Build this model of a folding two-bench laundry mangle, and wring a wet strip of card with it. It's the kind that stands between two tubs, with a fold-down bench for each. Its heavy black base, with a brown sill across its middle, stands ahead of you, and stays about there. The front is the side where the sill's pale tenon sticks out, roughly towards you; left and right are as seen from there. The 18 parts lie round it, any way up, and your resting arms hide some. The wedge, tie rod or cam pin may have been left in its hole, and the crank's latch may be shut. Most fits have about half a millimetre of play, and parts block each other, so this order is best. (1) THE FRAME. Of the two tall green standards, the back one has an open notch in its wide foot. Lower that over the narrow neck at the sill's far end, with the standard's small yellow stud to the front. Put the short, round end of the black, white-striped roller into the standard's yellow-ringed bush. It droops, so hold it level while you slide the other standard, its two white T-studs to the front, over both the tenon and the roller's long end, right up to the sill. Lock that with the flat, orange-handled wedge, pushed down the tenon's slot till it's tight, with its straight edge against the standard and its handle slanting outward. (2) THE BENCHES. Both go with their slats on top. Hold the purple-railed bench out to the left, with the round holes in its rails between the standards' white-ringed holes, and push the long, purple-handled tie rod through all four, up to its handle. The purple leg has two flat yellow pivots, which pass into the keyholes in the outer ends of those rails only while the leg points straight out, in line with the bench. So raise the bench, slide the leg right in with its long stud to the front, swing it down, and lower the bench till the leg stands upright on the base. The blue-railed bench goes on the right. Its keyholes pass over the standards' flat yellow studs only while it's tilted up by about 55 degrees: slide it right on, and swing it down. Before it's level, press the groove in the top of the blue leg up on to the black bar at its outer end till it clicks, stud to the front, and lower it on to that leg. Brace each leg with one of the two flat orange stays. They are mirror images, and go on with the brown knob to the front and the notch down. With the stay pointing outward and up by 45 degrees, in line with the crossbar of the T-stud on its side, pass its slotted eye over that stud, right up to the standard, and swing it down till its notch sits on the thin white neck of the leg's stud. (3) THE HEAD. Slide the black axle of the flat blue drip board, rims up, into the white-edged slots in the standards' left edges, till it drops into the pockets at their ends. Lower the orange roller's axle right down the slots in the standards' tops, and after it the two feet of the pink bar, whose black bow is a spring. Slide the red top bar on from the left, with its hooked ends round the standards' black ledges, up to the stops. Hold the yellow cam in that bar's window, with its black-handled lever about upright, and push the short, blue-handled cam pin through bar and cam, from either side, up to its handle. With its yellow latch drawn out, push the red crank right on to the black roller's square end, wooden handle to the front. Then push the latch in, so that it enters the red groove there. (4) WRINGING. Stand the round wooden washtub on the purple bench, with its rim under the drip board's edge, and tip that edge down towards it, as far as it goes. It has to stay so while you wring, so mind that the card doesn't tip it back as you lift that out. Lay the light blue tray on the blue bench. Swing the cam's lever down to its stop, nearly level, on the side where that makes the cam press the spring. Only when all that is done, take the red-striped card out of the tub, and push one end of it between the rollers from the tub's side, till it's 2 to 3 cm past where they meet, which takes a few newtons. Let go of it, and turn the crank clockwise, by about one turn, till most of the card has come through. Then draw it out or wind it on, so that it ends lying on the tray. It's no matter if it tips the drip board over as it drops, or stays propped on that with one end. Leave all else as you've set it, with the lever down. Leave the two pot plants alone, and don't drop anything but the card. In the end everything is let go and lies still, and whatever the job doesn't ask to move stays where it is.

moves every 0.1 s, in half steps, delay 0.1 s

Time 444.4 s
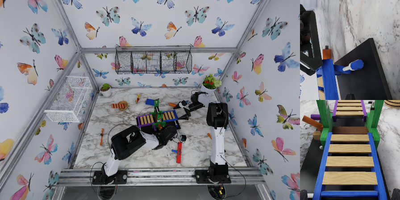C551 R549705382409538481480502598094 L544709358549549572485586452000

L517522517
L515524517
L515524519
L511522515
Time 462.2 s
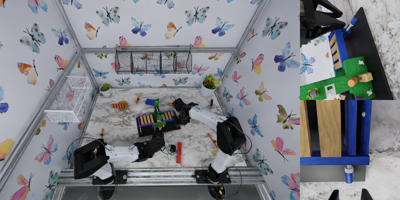C551 R552708361496598517598500518026 L522694337547548574483587454000

R500528502
R500528506
R500530504
R500524502
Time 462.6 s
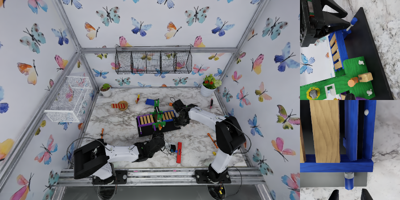C551 R552711361496598518598501518026 L522694337547548574483587454000

R500522502
R502522504
R502526502
R502528502498498498500
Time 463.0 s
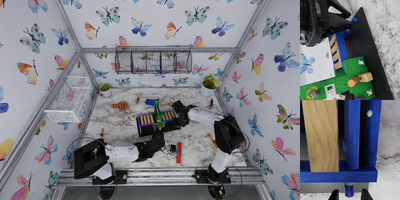C551 R552714361496598518598501518026 L522694337547548574483587454000

R502524502
R502516502
R502510500
R502508500
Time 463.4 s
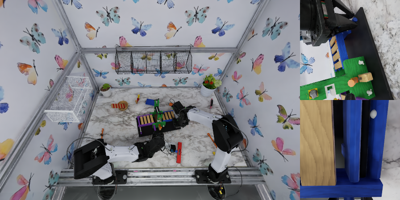C551 R552716361496598518598501518026 L522694337547548574483587454000

R502508498
R502510498
R502508498
R502506498
